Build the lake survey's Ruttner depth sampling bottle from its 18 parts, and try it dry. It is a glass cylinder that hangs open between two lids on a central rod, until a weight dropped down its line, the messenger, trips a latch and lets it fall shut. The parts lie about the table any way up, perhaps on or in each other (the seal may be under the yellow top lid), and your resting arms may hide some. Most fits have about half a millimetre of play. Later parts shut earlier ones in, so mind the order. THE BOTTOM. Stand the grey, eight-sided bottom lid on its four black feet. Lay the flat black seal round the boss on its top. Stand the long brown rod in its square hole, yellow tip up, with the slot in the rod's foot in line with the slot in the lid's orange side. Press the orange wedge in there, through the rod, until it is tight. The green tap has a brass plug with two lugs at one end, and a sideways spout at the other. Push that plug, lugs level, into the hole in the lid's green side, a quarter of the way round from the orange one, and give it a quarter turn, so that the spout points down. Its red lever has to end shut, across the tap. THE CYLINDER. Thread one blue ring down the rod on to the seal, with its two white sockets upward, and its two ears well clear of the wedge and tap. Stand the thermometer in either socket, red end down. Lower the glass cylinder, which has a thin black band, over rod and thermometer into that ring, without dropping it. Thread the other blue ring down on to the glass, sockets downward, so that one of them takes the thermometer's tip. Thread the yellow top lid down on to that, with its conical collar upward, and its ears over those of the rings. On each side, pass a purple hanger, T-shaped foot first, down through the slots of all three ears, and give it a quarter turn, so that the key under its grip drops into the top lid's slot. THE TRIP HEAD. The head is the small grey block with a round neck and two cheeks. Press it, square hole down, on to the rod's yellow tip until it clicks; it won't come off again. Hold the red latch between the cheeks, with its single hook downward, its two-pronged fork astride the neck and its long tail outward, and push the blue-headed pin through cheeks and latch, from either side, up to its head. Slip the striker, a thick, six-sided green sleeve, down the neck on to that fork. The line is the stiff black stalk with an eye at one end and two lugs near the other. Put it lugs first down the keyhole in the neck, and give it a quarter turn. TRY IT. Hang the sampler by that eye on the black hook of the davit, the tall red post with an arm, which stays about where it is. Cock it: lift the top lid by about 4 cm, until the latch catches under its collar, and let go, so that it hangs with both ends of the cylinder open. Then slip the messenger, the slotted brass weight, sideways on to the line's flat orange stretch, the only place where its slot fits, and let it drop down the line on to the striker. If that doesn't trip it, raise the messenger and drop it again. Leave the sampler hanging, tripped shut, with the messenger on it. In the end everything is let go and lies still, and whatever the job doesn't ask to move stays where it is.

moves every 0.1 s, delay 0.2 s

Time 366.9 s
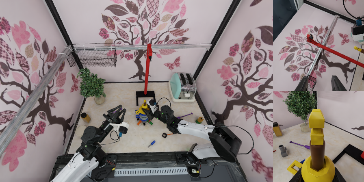C550 R510674354428524565567502574039 L477631328560475576540591498035

R503499503501518500500
R504499504500518501500
R504498505500518501500
R503496505501516501500
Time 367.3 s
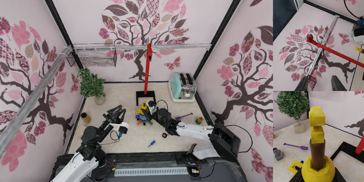C550 R510675353437524574577501564039 L477631328560475576540591498035

R502493505501515501500
R501492505501511501500
R501492505501508501500
R501493504501505501500
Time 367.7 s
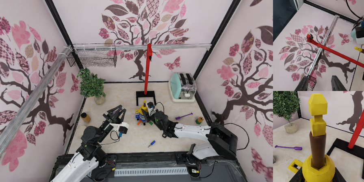C550 R510676353448525582584501554039 L477631328560475576540591498035

R500493504501503501500
R499493503
R498493503
R499493503
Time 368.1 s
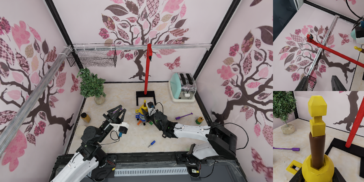C550 R511676353451524584586501550039 L477631328560475576540591498035

R499494502
R499494501
R499495501
R499496501
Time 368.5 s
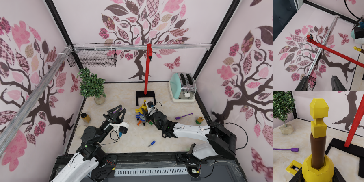C550 R511676354452525584587500549039 L477631328560475576540591498035

R499496500
R499497500
R499497500
R499497500
R499497500
R499497500
R499498500
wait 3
R500500500501501501490
R500502500500503501490
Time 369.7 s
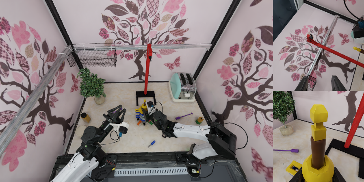C550 R511675354452524585587501549039 L477631328560475576540591498035

R500504500500503501495
R501507500500503500500
R501507500500502499524
R501507500499501498524
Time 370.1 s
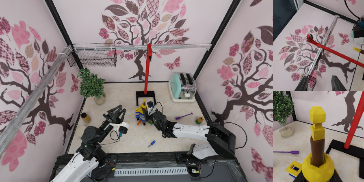C550 R510674354454522586588502547031 L477631328560475576540591498035

R501507500499501498513
R502510499498500497500
R502513498497500496500
R502515498497500495500
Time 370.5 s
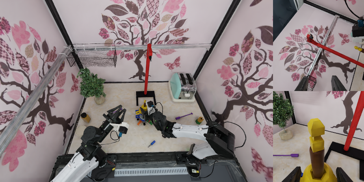C550 R510673355454519587589503546054 L477631328560475576540591498035

R502515498497500495500
R503514498497500495500
R503512498497500496500
R503510498498500497500
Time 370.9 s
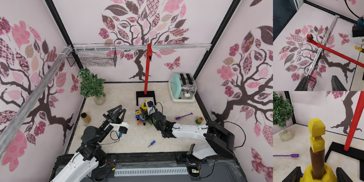C550 R510674355455520587589503546054 L477631328560475576540591498035

R502507499
R502505499
R501503499
R501502499
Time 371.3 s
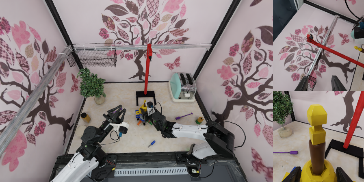C550 R510675354455523586589501546054 L477631328560475576540591498035

hold
hold
hold
hold
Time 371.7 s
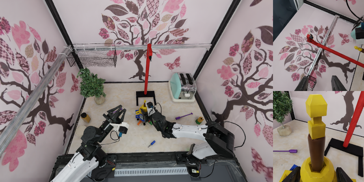C550 R511676354455524586589501546054 L477631328560475576540591498035

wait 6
R499501501500500500495
R498504502500500500495
R497505502500500500495
R497505502500500501495
R498502502501500501495
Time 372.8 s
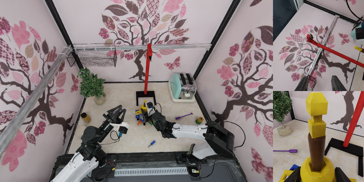C550 R510677354455524586589500546049 L477631328560475576540591498035

R499499501501500501495
R499498501501500501495
R499499501501500501495
R499499501501500501495
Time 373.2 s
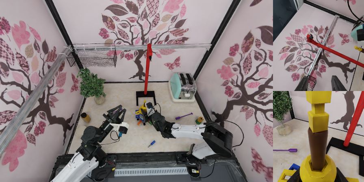C550 R510678354455524586589501546043 L477631328560475576540591498035

R499499501501500501495
R500500500500500500495
R500500500500500500495
R500500500500500500495
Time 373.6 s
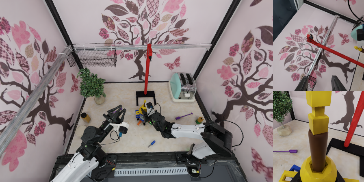C550 R510678355455523586589501546036 L477631328560475576540591498035

R500500500500500500495
R500500500500500500495
R499499500500500500495
R499500500500500500495
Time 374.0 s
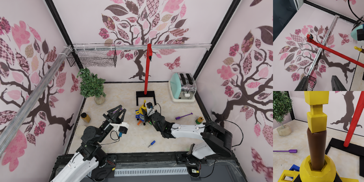C550 R510678355455523586589501546030 L477631328560475576540591498035

R500500500500500500495
R500499500500500499495
R500499500500500499508
hold
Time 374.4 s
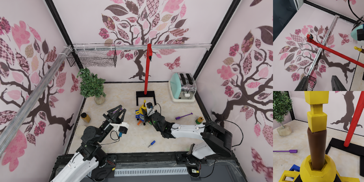C550 R510678354455523586589502546029 L477631328560475576540591498035

hold
hold
R500499500500503500500
R500500501500506500500
R501499501500512500500
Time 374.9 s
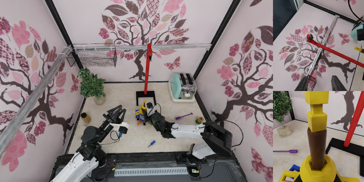C550 R510678354455523587589502545029 L477631328560475576540591498035

R501499502499516500500
R502499503499519500500
R504499503499521501500
R504499502499520501500
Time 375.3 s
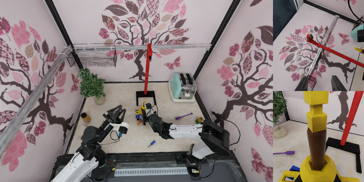C550 R510678354465523591593500536029 L477631328560475576540591498035

R505499502499520501500
R504498502500514501500
R504499501500509501500
R503498501500505502500
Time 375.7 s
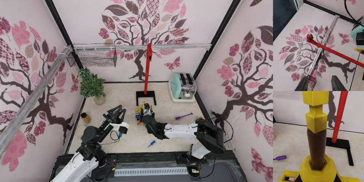C550 R510678354482523596598500519029 L477631328560475576540591498035

R502498501500503501500
R501498501
R501498501
R501498501
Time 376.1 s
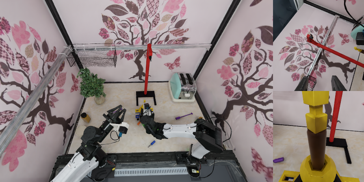C550 R510678355486523596599501514029 L477631328560475576540591498035

R501498501
hold
hold
hold
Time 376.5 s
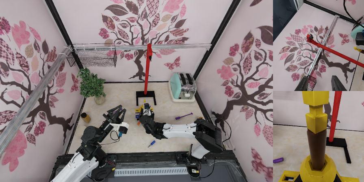C550 R510678355487523596599501513029 L477631328560475576540591498035

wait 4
R501500500
R500501500
hold
hold
R501501501500500500523
R501501501500500500523
R499501500500499501513
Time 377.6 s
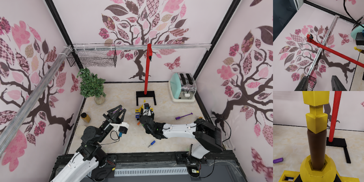C550 R510678355488523596599501513033 L477631328560475576540591498035

R498502500
R498502500
R498504500
R498504499
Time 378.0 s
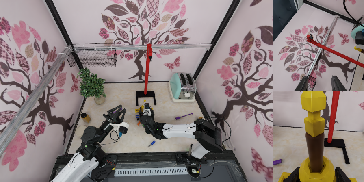C550 R511677355489522597599501511051 L477631328560475576540591498035

R498505499
R499505499
R500504499
R501504499
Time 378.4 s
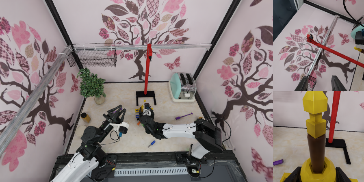C550 R510677355487522597599502513051 L477631328560475576540591498035

R501504499
R501503500
R501502500
hold
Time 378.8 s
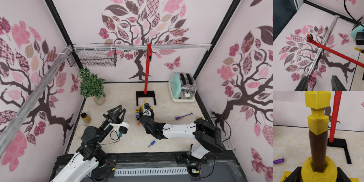C550 R510677355487523596599502513051 L477631328560475576540591498035

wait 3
R504500494499502498500
R507501487498503496500
R514503477496502489500
R518502469495500484500
R530493464494498476500
R539487462493496470500
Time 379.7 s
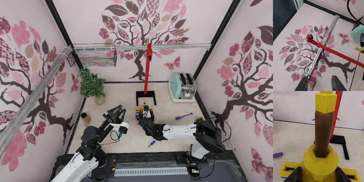C550 R511680349487527595599493515051 L477631328560475576540591498035

R549485470492494465483
R555484478492493462483
R560492491490493459491
R561500499488492458500
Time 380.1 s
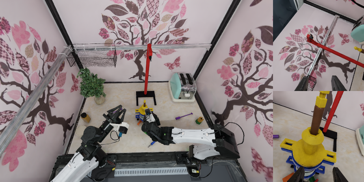C550 R520676340488535593594473522039 L477631328560475576540591498035

R562508507485491458500
R559513508483488459500
R555517507480483461500
R551522506478480462500
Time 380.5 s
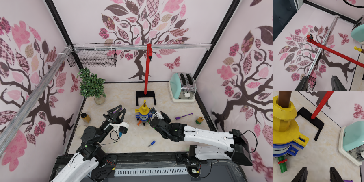C550 R539675341499547588577444531035 L477631328560475576540591498035

R550524504476477465500
R549525503475476467500
R545523500474477469500
R540521497474478471500
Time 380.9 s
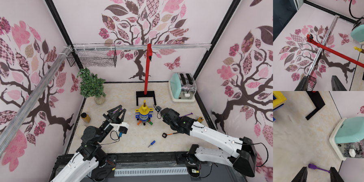C550 R557679347509563577551431551035 L477631328560475576540591498035

R529520496472478471500
R521516498472479472500
R514513500471478474500
R513513498471479475500
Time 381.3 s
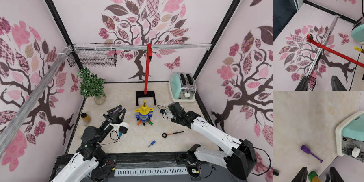C550 R571688349520579558517439577035 L477631328560475576540591498035

R514514497470479476500
R514515496469479477500
R514518502470480480500
R514521506472481482500
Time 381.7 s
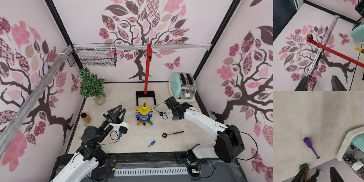C550 R574692352530586542492458590035 L477631328560475576540591498035

R516526504477485486500
R517529500481490490500
R517523496486494493500
R515519493489496495500
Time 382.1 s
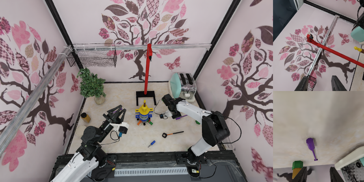C550 R577703356540589524472487595035 L477631328560475576540591498035

R511511492492497496500
R508505492494498497500
R506501493495499498500
R506500492495499498500
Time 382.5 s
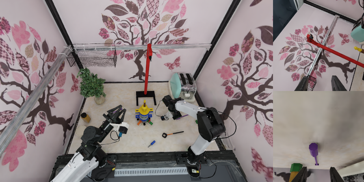C550 R580708356542589520469493595035 L477631328560475576540591498035

R506500492495500498500
R506500492495500498500
R505500492495500498500
R504500492496500498500
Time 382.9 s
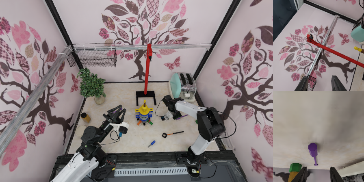C550 R580708356542589520469493595035 L477631328560475576540591498035

R503499494497500498500
R501499497
hold
hold
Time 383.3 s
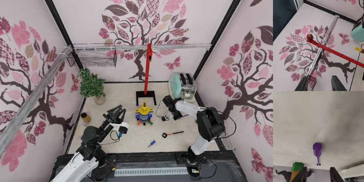C550 R581708354543589517469497595035 L477631328560475576540591498035

R500499502
R499498502
R499498502
R499498502
R500498502
R500499502
R499499502
R499499502
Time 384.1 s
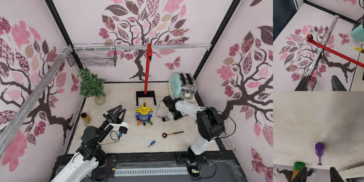C550 R582708354544588516468499595035 L477631328560475576540591498035

R499499502
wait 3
R500506504502500501500
R499512508504499501500
R501521508504499501500
R505528504
R508530500499499500500
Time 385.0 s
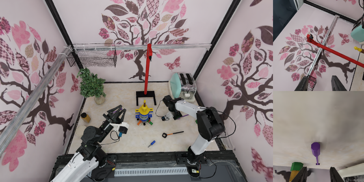C550 R581708355543588519469495595035 L477631328560475576540591498035

R510527500
R508521499499499499500
R507518497498499499500
R505513497
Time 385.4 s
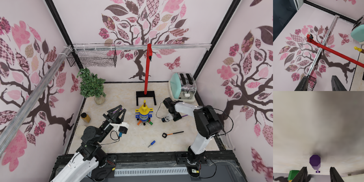C550 R583716355543588518469496595035 L477631328560475576540591498035

R504509497
R504506497
R503506496
R503506496
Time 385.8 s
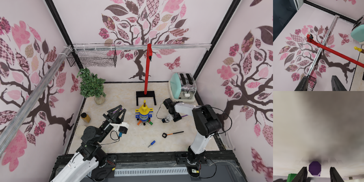C550 R584718356543588518469496595035 L477631328560475576540591498035

R503506496
R503505496
R502504497
R501502499
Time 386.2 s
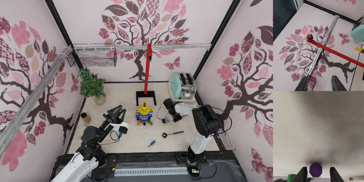C550 R584719355544588518468497595035 L477631328560475576540591498035

hold
hold
R500500500500500500465
R500500500500500500465
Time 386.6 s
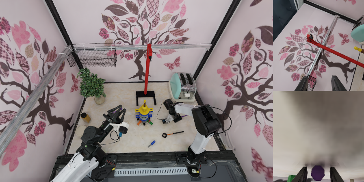C550 R585720355544588517468498595035 L477631328560475576540591498035

R500500500500500500483
R500500500500500500483
R500500500500500500483
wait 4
R501493496499501500490 L501508509489498492500
R501486493497501499490 L503517519477497484500
R497475500504507501490 L509530525468495479500
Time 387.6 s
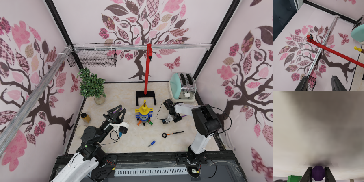C550 R585720355544588517468498595017 L477631328560475576541591498035

R492465509512513504490 L513537528464494478500
R482449524524519510490 L514540525464492477500
R476439531532522513490 L511542523464489477500
R471436531535523516490 L511544519465486476500
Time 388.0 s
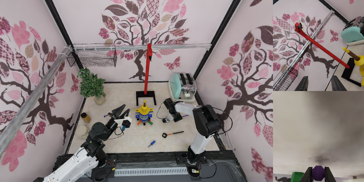C550 R584716355544588517474495596017 L482641334556489582554580473035

R469439527535524518490 L511546515466484475500
R469443521533526520490 L511549511468480475500
R469445518533526522490 L509551508469476474500
R467444514532526525490 L507553502473472473500
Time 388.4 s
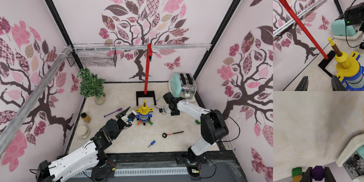C550 R577700364537586536497462592017 L489657338549511587570554454035

R466443511532526527490 L504553497476468473500
R465441508531527529490 L502549490484466473500
R465440505530527531490 L500546485490465473500
R465438501528527532490 L499536481498470477500
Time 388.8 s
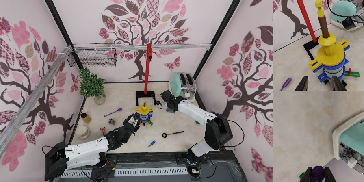C550 R567688366530581551526442577017 L497678335534531589587526458035

R466435498527527534490 L499530480503475480500
R465432495526526536490 L499519482506482486500
R466431492526525538490 L500513484507488490500
R465431489524524540490 L497503492506491493500
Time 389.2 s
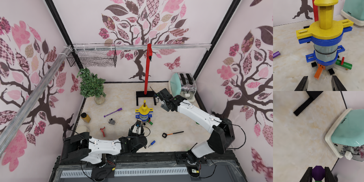C550 R556674366523574563557438553017 L501695327519534592597509477035

R464431488523523541490 L496497498505493496500
R461431488522521542490 L495494502504494497500
R459433487520518542490 L496495502503496500500
R462442487517515539490 L496497501503497501500
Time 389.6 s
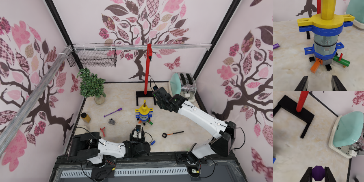C550 R543658362512567574584453528017 L502698324516531594599502483035

R465450489514512535490 L496497501503497502500
R472465491511510529490 L496498500502498502500
R477474493509508524490 L498499500501499502500
R482483495508506520490
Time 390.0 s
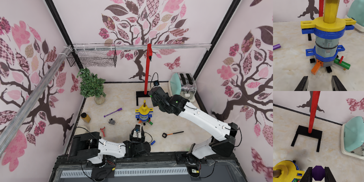C550 R530644358500558582597480514017 L502697325514529595599501485035

R485486497507505518490
R488491497506503514490
R491494496505502511490
R493491497505502510490
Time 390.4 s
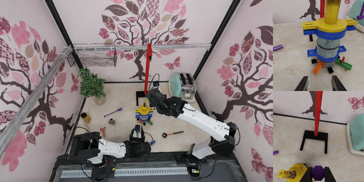C550 R526644356497555583599492508017 L501697325512528595599503486035

R492486498505501511490
R493481499506501511490
R493481499506501511490
R493481499506501511490
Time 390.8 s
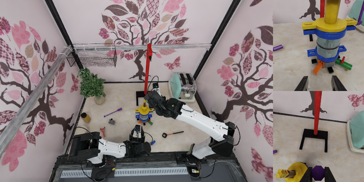C550 R526647355499556583599491508017 L501697325512528595599503486035

R493481499506500511490
R493482499505500511490
R493483499505500510490
R492487500504500509490
